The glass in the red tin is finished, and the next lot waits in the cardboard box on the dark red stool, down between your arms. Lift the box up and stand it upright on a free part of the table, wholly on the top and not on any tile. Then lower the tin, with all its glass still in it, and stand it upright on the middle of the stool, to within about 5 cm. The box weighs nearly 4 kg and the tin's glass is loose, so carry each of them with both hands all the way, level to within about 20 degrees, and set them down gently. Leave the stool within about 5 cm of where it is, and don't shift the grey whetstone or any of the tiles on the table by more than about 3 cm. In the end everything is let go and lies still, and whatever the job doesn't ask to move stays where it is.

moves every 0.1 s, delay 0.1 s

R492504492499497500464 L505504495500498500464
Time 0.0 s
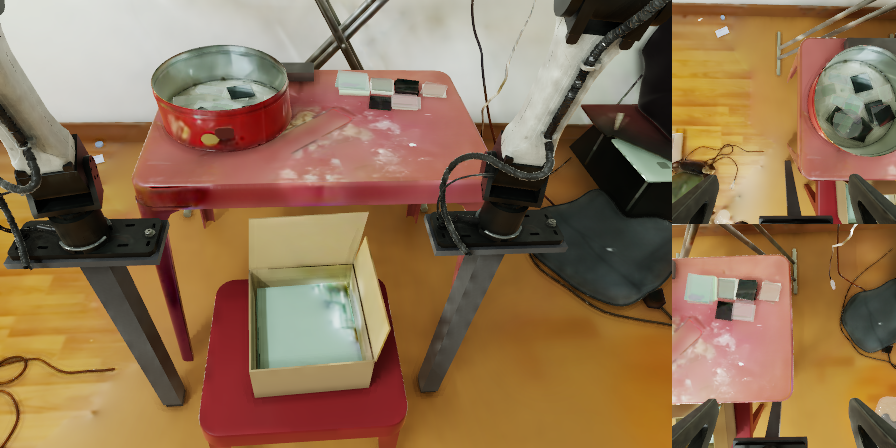C546 R577558439495590543600503506094 L400553427494587549600502509094

R483509485498494500464 L510508491499496500464
R475514476496491499482 L518512485499495500481
R470512470498489499500 L521510481500494501500
R473509471499490499500 L519507481502494501500
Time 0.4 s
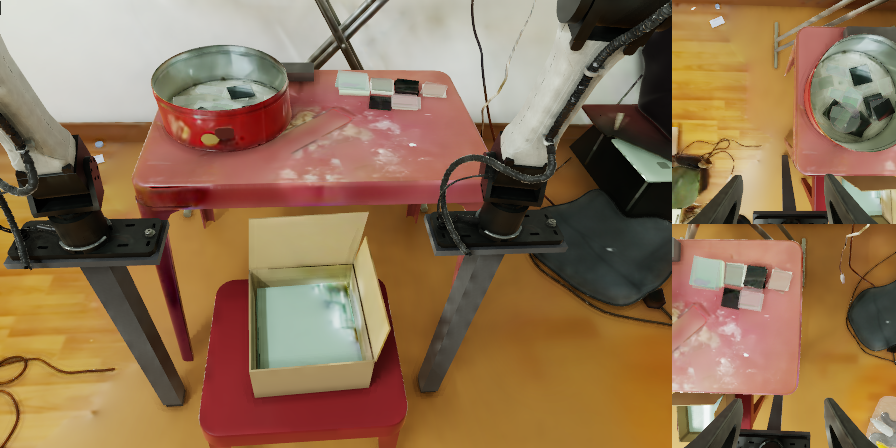C546 R572563435491592539599504513059 L404557425495589545600501510059

R475511470498491499500 L517509481502493501500
R475514470497491499500 L517512482501493500500
R474519468496490499500 L519514481500494500500
R482513476497494499500 L512508486501494500500
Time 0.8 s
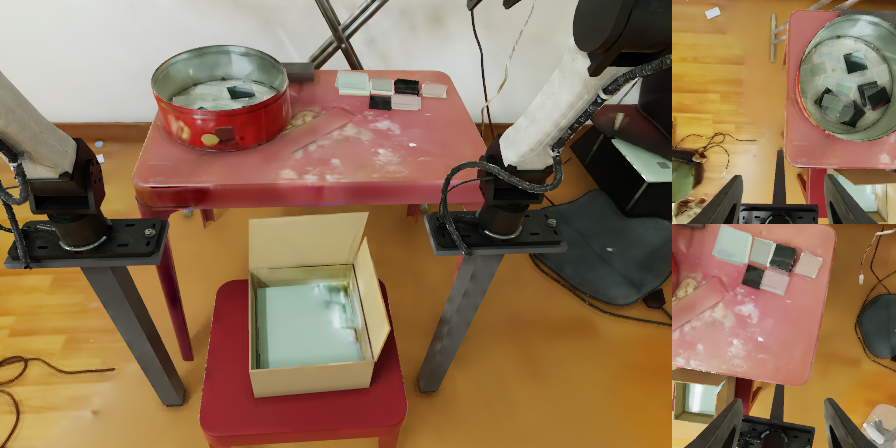C546 R563567426487593535596503527059 L412562419494590544599501511059

R484513476498494499500 L512508486501494501500
R482515475497493499500 L513511485501494501500
R477520469496491498500 L519516481500496501500
R484513478498494499500 L511510485500495500500
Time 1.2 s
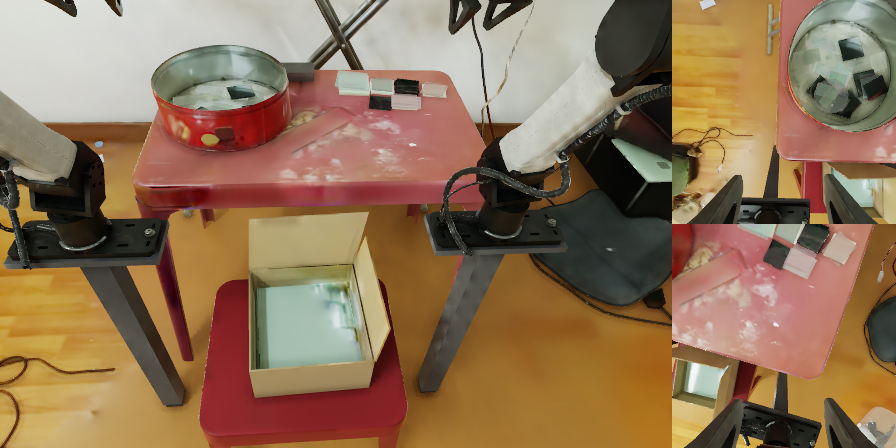C546 R555573418484594529592504539059 L419567414494591542599502511059

R486514478499495499500 L510510486501494500500
R485517477499494499500 L511512485500494500500
R480521471498491499500 L516518481499496500500
R486514480499494499500 L510512486500496500500
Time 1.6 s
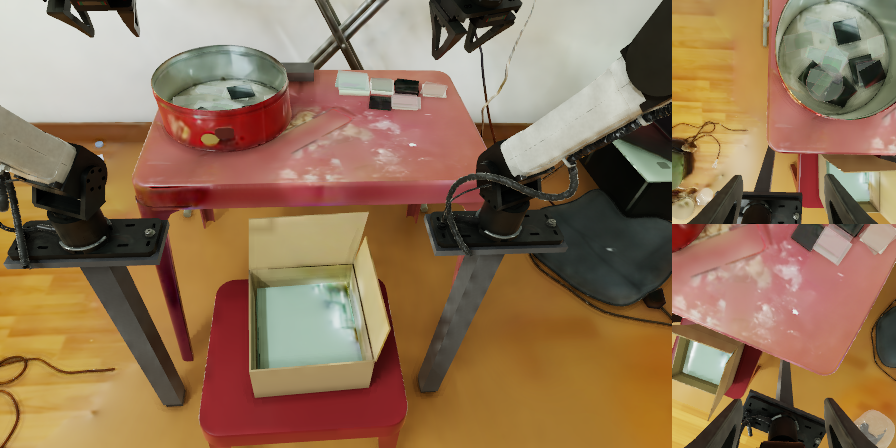C546 R549578410483596523587504550059 L425572409494591540599502511059

R487514481500495500500 L509512486501495500500
R485517480500494499500 L511513485501496500500
R481522473499491499500 L515517482
R488514482500495500500 L508511488501496501500
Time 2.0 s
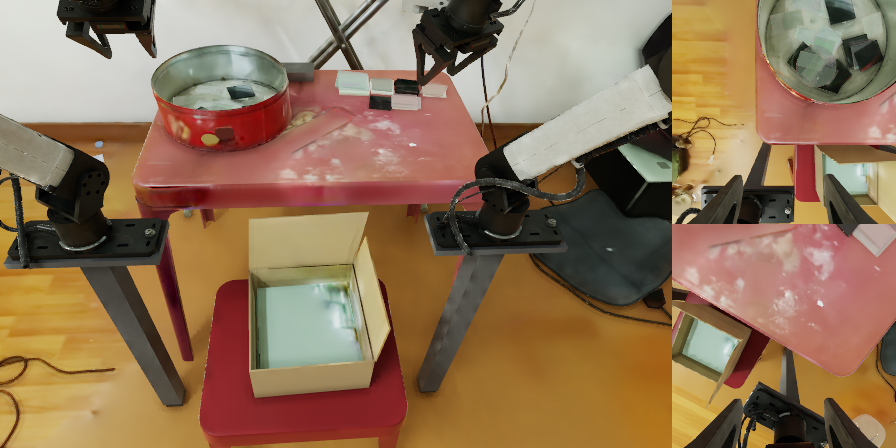C546 R543585402482597518579504561059 L431577404495592538600501509059

R489514483500496500500 L507512489501495500500
R488516481501495501500 L508513488501495500500
R484522473500491500500 L512519483500497500500
R484523471499490500500 L513519482500497500500
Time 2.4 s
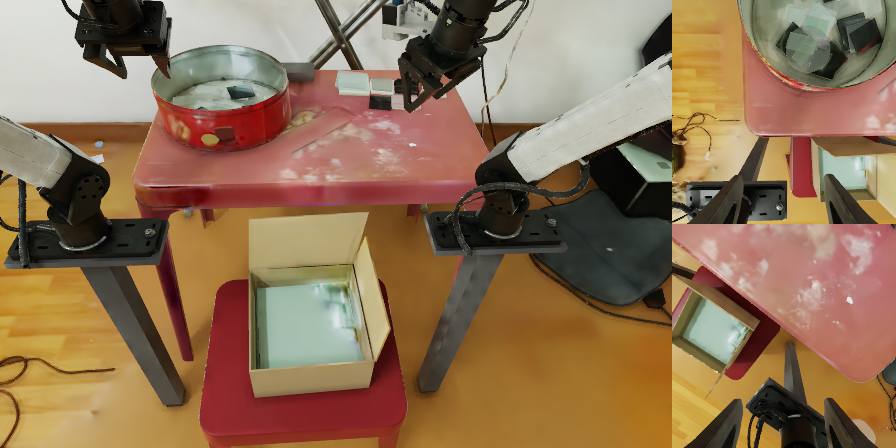C546 R539591394482597514571504570059 L437582399496593536600501507059

R483522473500491500500 L512518483501496500500
R483522473500491500500 L512518484501496500500
R488515483501496501500 L506512490502495500500
R488515483500496501500 L506513490502495500500
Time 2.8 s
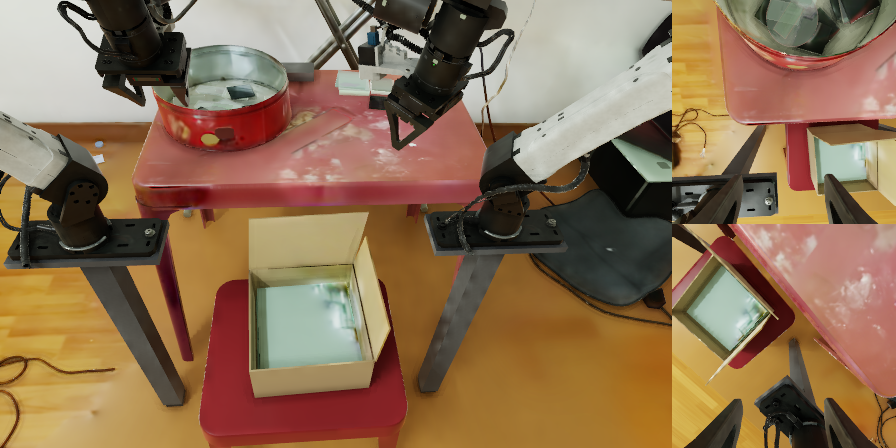C546 R534598384481598508558504581059 L443589392498594534600501504059

R487517479500494500500 L507515488502496500500
R485522471500490499500 L511520483
R488518477500493499500 L506515488501496501500
R488517477500494500500 L506515489502495501500
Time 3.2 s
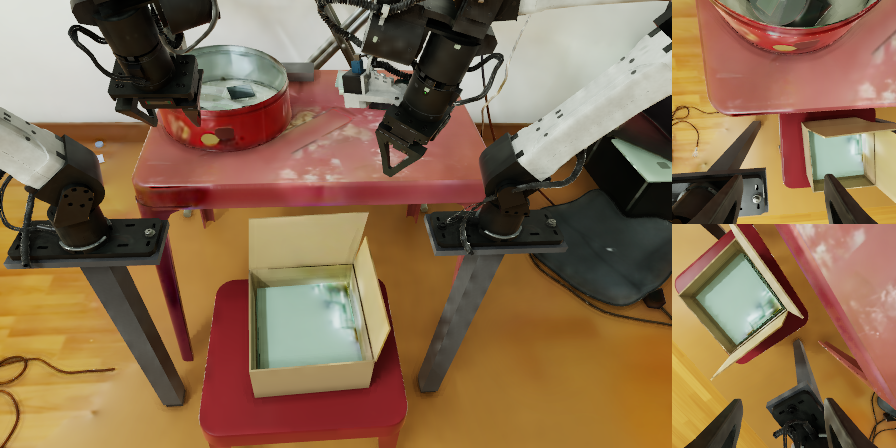C546 R530604376481598505547505588059 L448594387500594533600499502059

R487517475500493501500 L507516488502496501500
R486520468500490501500 L510520483502497502500
R489517475500493500500 L507516487502497502500
R488516474501493500500 L507516488503496501500
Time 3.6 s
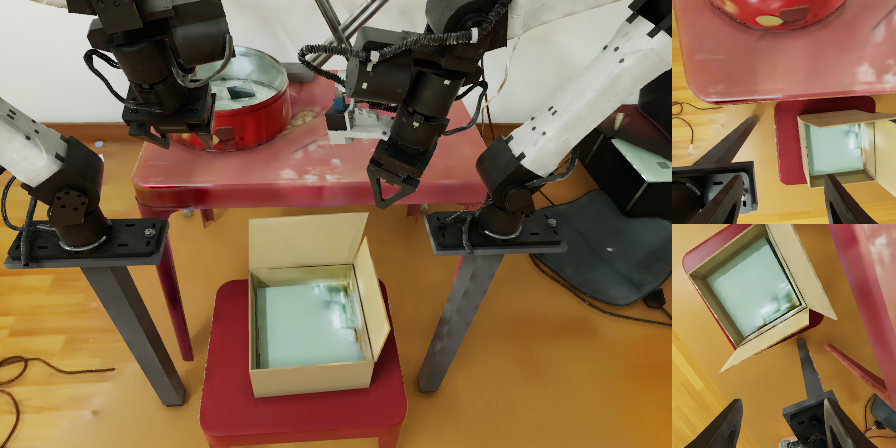C546 R527610367483598501536505593059 L452599381500595532600499501059

R487515471501492501500 L507517486504496501500
R487518465501488500500 L508520482504497501500
R490515474500492500500 L505516488504496501500
R489515475500493501500 L505516489504495501500
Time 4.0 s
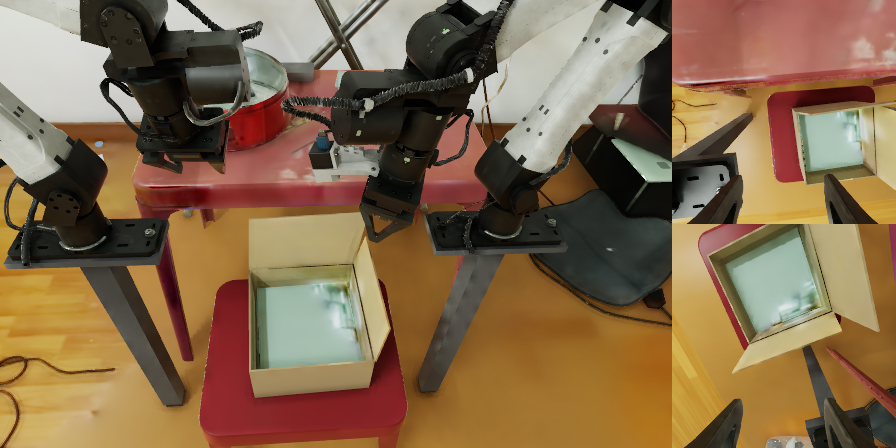C546 R523615357484599499523505597059 L457605374501595532600499500059

R489516471500491501500 L507517487504495501500
R488520464501488500500 L509522482505497502500
R490515472501491501500 L505517488505496501500
R487514472500492502500 L505518489505496500500
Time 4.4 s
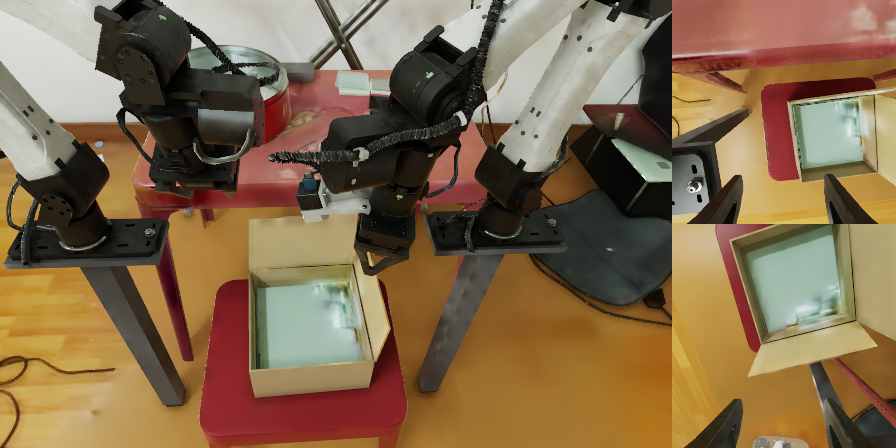C546 R521621348486599498510504599059 L461611368501594533600499500059

R484513468499492503500 L506521488505496500500
R483517462499490503500 L507526484506498501500
R483511468499492504500 L504521489505497501500
R481511469498493505500 L504523492505497500500
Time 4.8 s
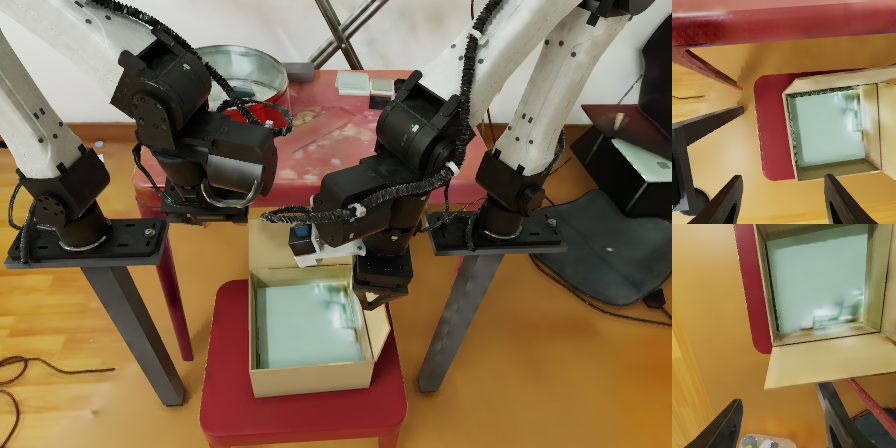C546 R520629340488599498499502600059 L465619361501594534600499500059

R482514471498494505500 L503525494506498500500
R484518472498493504500 L501529493506499502500
R486516475499494503500 L500526495506499502500
R486507481498496504500 L499515499505498501500
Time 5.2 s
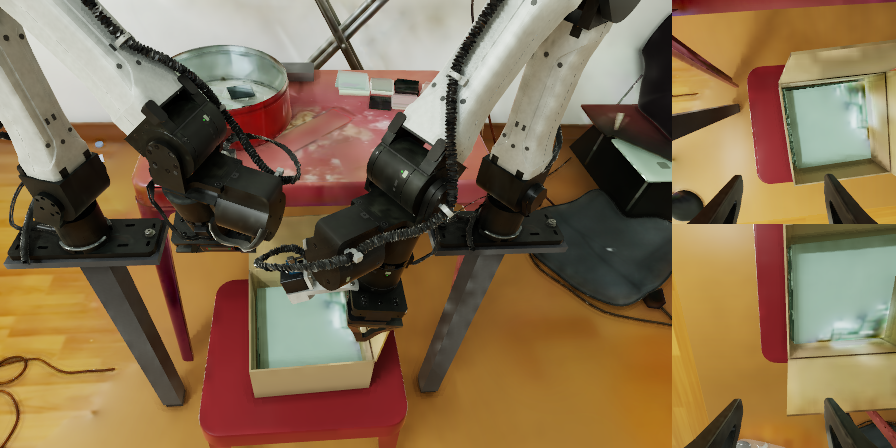C546 R517635333488599496492503600059 L468627357501594535600499500059

R489506487499497503500 L495512503505499502500
R492506491500497502500 L491511507506499503500
R495509494 L487513508506500505500
R498509496 L486511508507500506500
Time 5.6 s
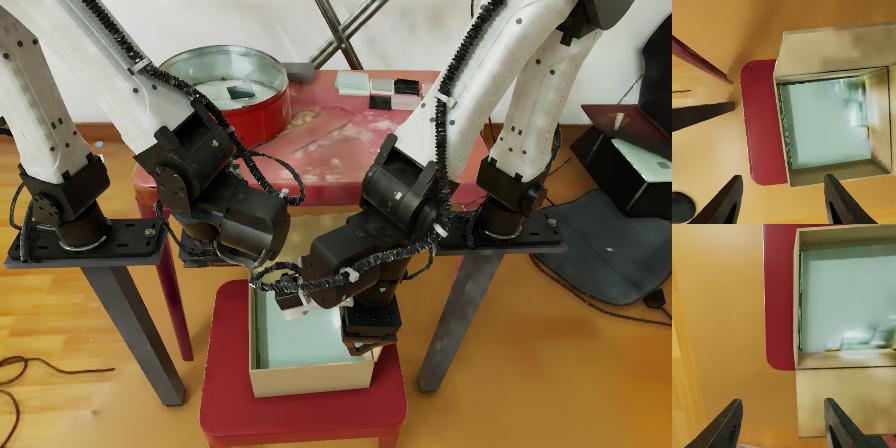C546 R515639330487599495490504599059 L469632355502594535600497501059

R498508496501498500500 L488509508506501506500
R500509498 L488508508506501506500
R502511500503498498500 L487508509506501506500
R503511500503498498500 L486508509506501506500
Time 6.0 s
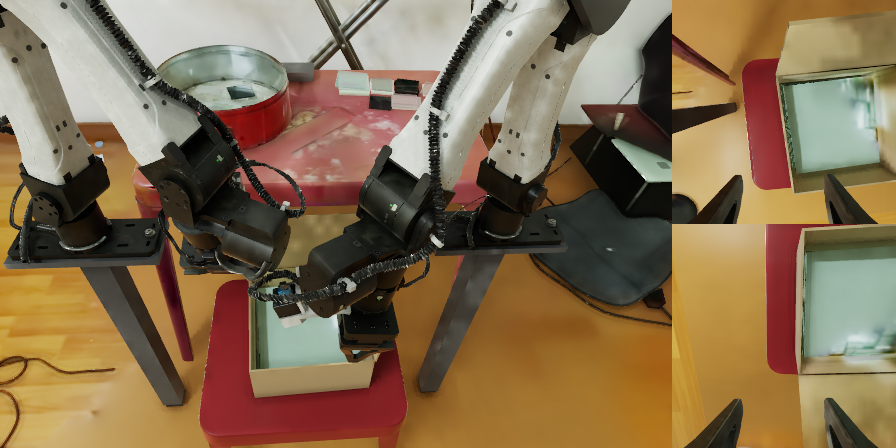C546 R515641329486599494489504599059 L469635355501593536600499501059

R503508501502498498500 L486506509506501506500
R502505500 L487503509506501505500
R502503500 L488501509506501505500
R502503501 L487500509506501505500
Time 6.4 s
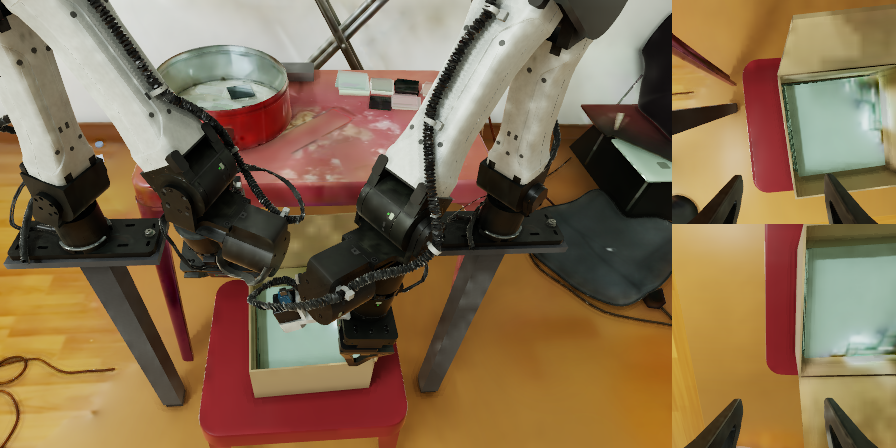C546 R515643329487599495489504599059 L468637355500593536600499501059

R503503502 L487500509506501505500
R503503502 L487500509506501506500
R503502502 L488500508505500505500
R503502501 L489499507504500505500
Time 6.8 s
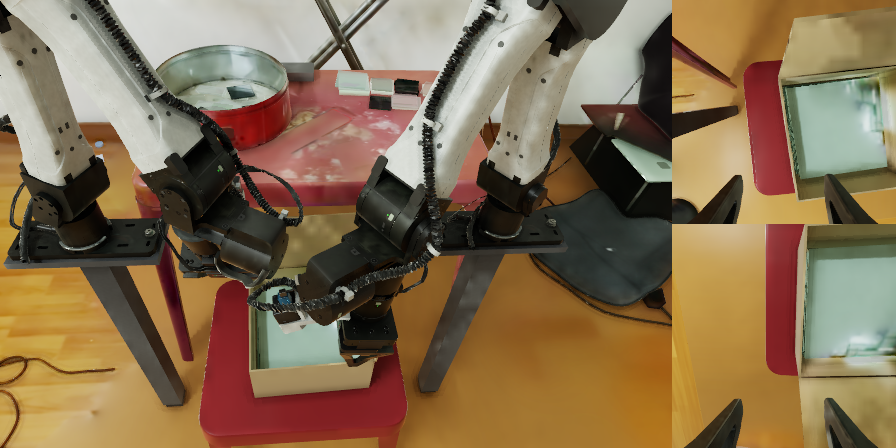C546 R515643329487599495488503599059 L467637355500592538600500500059

R502501501 L491498505503500504500
R502500501 L493499503502500503500
L496499502
L498500501
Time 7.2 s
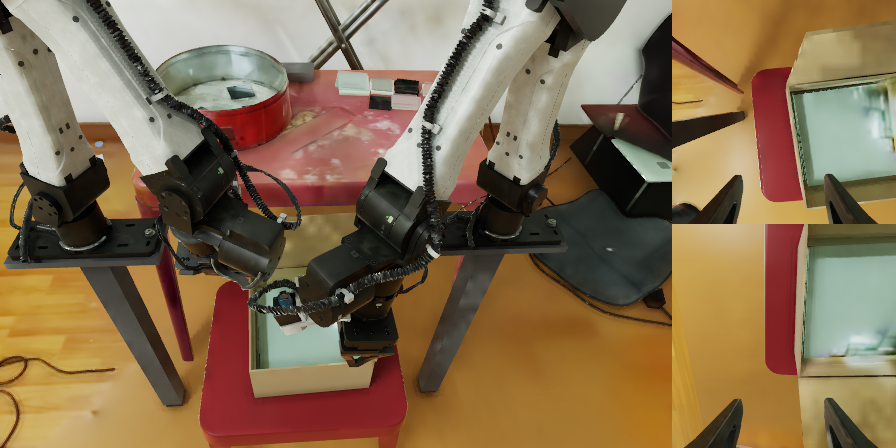C546 R515644329488599496488503599059 L465637357497591541600503500059

hold
hold
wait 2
R494511498499500502500 L506512497499499498500
R489524496497499504500 L512523495498499496500
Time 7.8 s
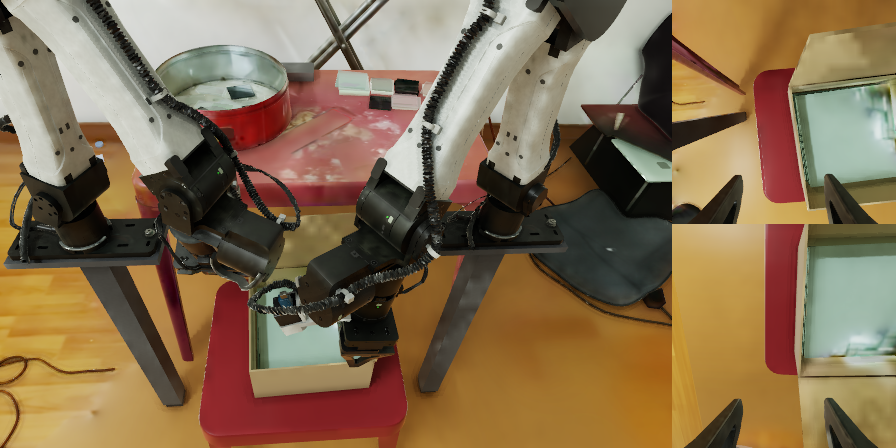C546 R515644329488599496487503599059 L465637357496591541600504500059

R489537499498499504500 L515535494498498494500
R489544501497500505500 L520540493497497492500
R490535501497500505500 L522533492496497491500
R489534503497501505500 L523535495496497491500
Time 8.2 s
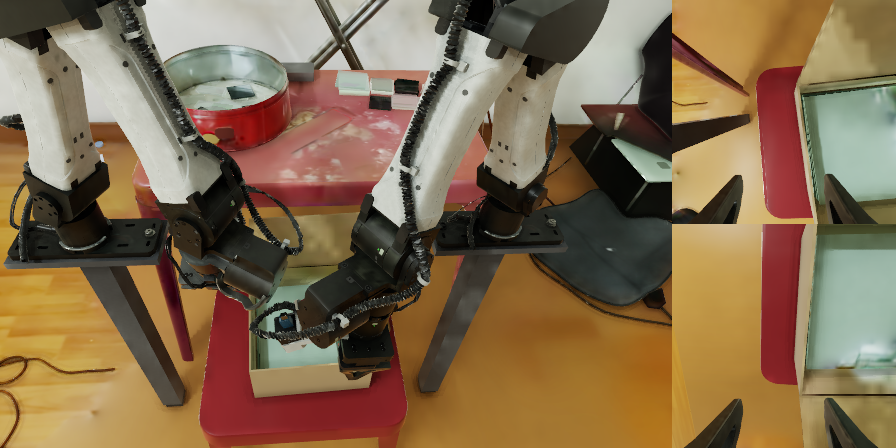C546 R515655330489599497485502599059 L464647358492590543600508501059

R489534504496501505500 L523537497496496491500
R491533505497501504500 L520536498497496492500
R497532508498501503500 L520535502497495493500
R497527506498501503500 L523532503497494492500
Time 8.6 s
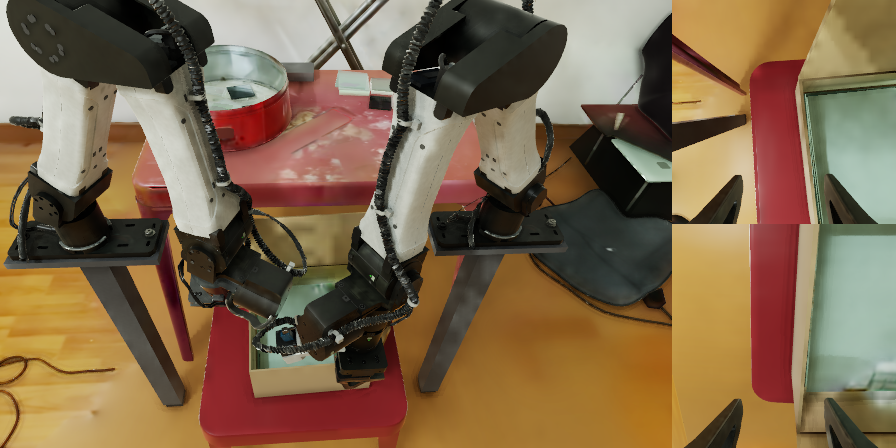C546 R515667332488599496485502599059 L464659358491590543600508504059

R498523506498501503500 L524529503497494492500
R499518507498501502500 L525525503497495492500
R500514507 L525519502497497492500
R500511506 L522516503497497492500
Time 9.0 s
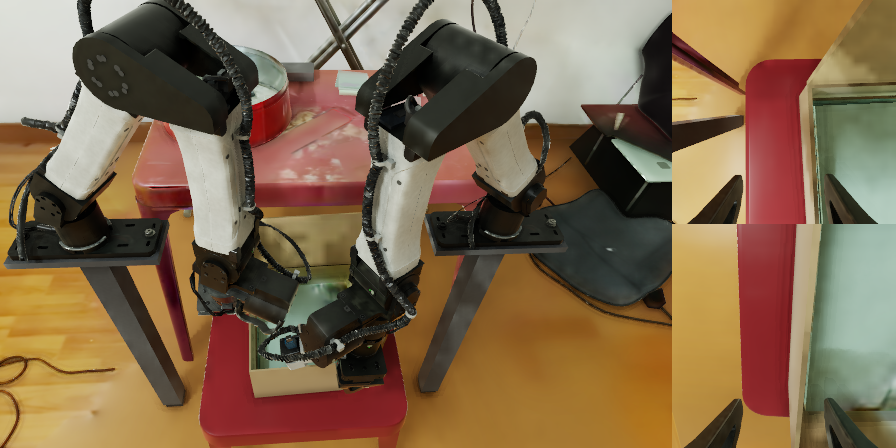C546 R515674333488599496485502599059 L464667361488590542599508509059

R501510505499502501500 L520514503498498493500
R501508505 L519511501498499494500
R502506505 L518509501498500495500
R502506505 L517508502498500495500
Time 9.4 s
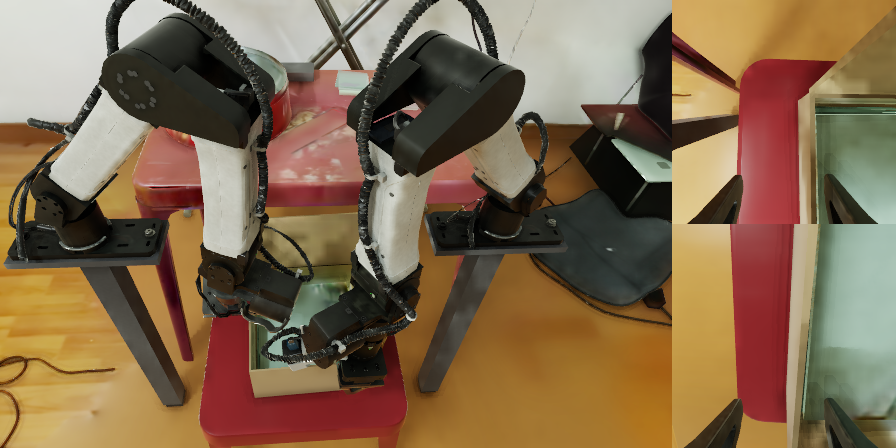C546 R516676334487599496485502599059 L465671363488590542599507513059

R503506506500502500500 L515509503498500496500
R504507507 L513510504499500497500
R504506507 L514508503499500497500
R503504506 L516506501499501496500
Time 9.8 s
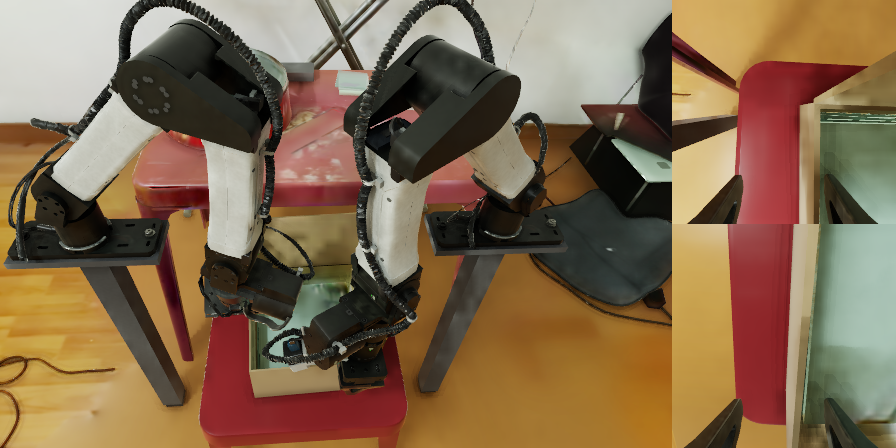C546 R516677334488599496485502599059 L464673364487590541599508515059

R503503506 L517503499498501495500
R502503506 L516503499498502495500
R502503506 L516503499498502496500
R502503506 L515503499499502496500
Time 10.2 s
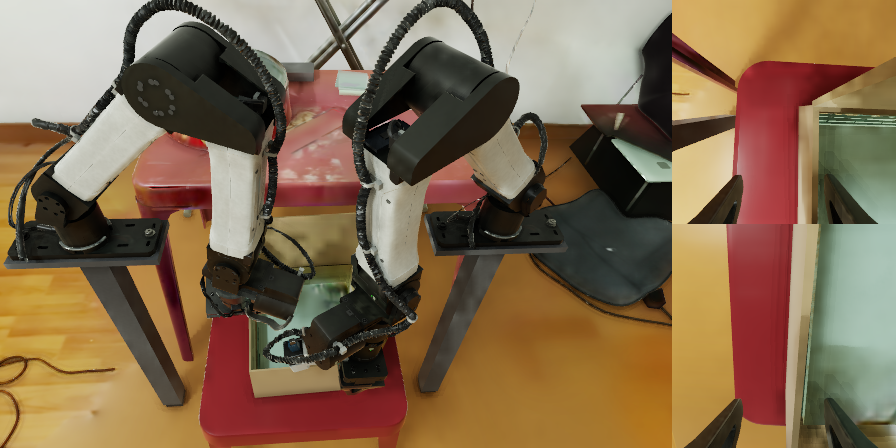C546 R516678334487599496485502599059 L465674365487590541599507515059

R502502505 L514502499499502496500
R501501504 L514502498499502496500
L514501497499502496500
L514501497499502496500
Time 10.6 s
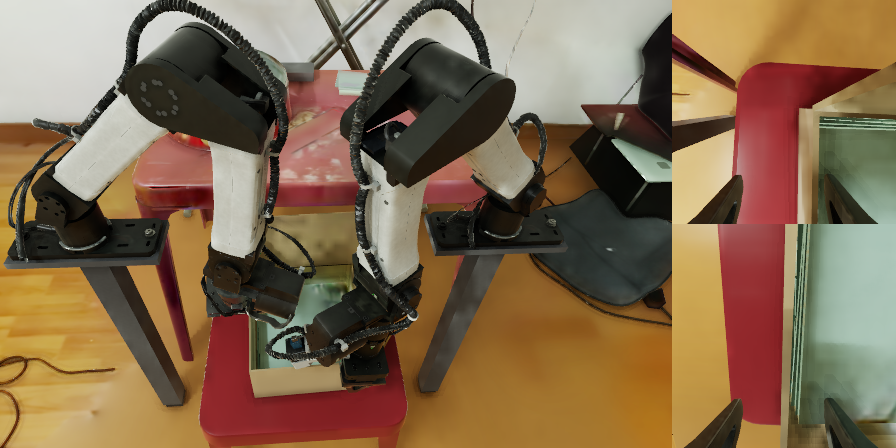C546 R517678335488599496486502599059 L465674365487590541598508516059

L514501497499502496500
L513501497499502496500
L512501497499502497500
L512500497499502497500
L512500497499502497500
L512500497498502496500
L512500497498502496500
L512500496498502496500
L512500496498502496500
L512500496499502496500
L512500496499502497500
L504496493499500497500
L495492491499499498500
L496485486499500498500
L496478480499502499500
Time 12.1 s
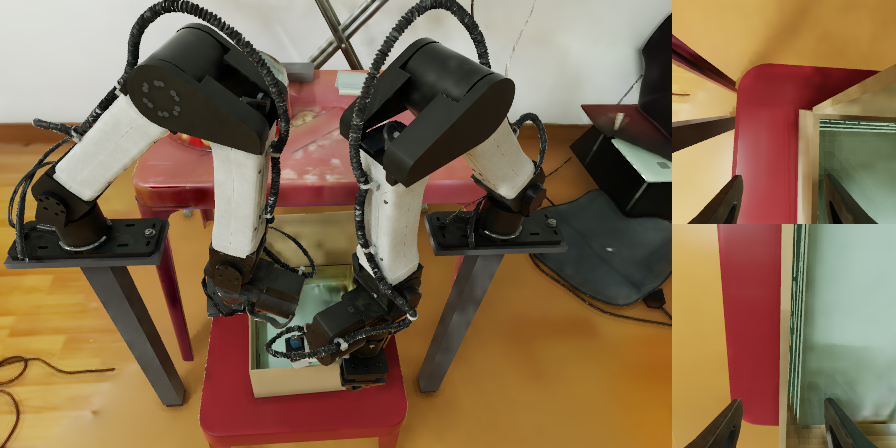C546 R517678335487599496486502599059 L465674365487590541599507516059

L504473479499506498500
L511471483500509498500
L514477491501511497500
L519483496501512495500
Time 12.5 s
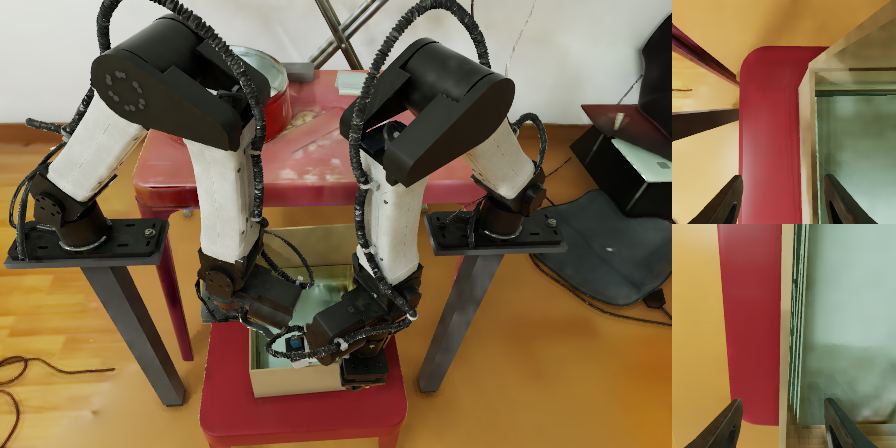C546 R517678335487599496486502599059 L465670359488591539599509511059

L520492502502510494500
L521498506502509493500
L521503510502506492500
L521506511502504492500
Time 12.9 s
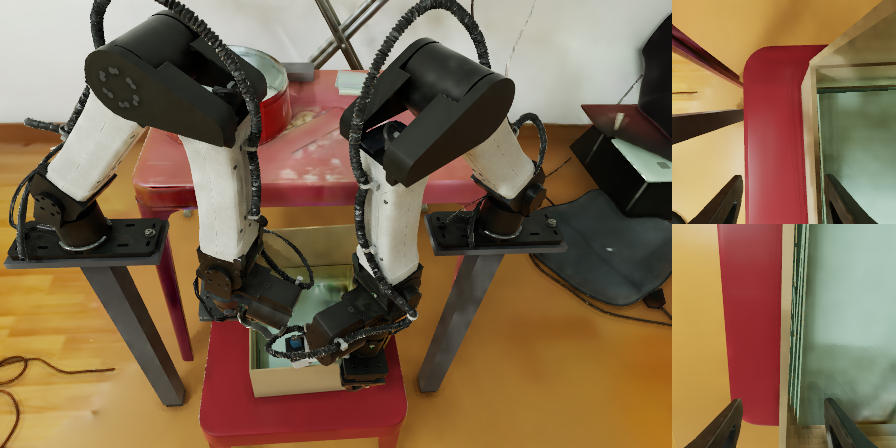C546 R517678335487599496486502599059 L464669359487591539599511508059

L521509511502503492500
L520509507500503492500
L519508504499502492500
L518507502499501493500
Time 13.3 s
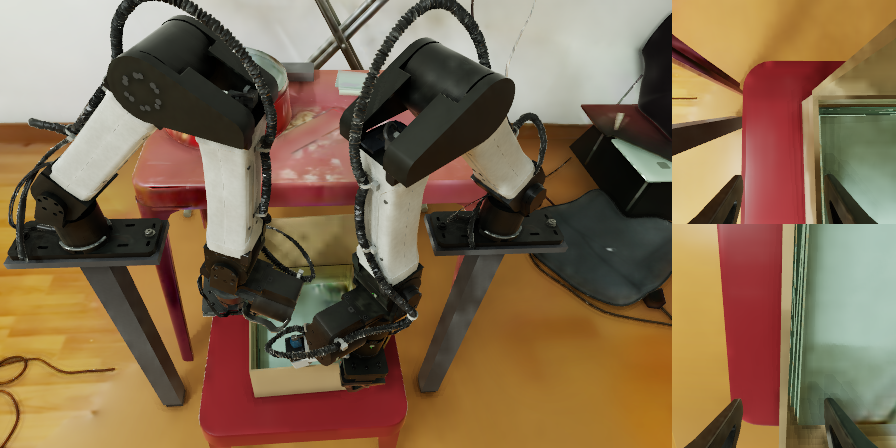C546 R517678335487599496486502599059 L464671364486590542599510511059

L517508501499500493500
L516507500498500494500
L515506498498499494500
L514504497498499494500
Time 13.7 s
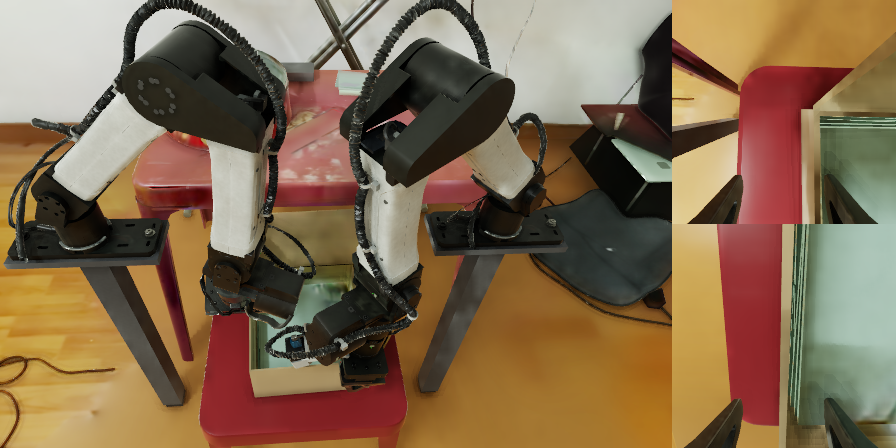C546 R517678335487599496486502599059 L464673366486590542599509513059

L514503496498500495500
L514502495498500495500
L514502495498500495500
L514502495498500495500
L514502495498500495500
L514502495498500495500
L514502495498500495500
L514502495498501495500
L514502495498501495500
L514502495498501495500
L514502495498501495500
L514502495498501495500
L514502495498501495500
R500500499500500499460 L514502493498501495460
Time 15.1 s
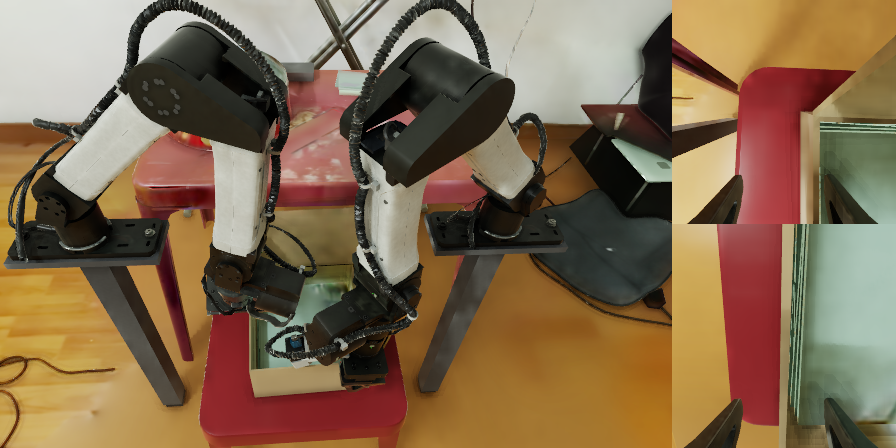C546 R517678335487599496486502599059 L464674366485590542599509514059

R501500499500501499460 L514502491498501495460
R500500499500501500460 L514502492498501495460
R499500499500500500480 L505501491497506501479
R499500499500500500495 L499501490497510506492
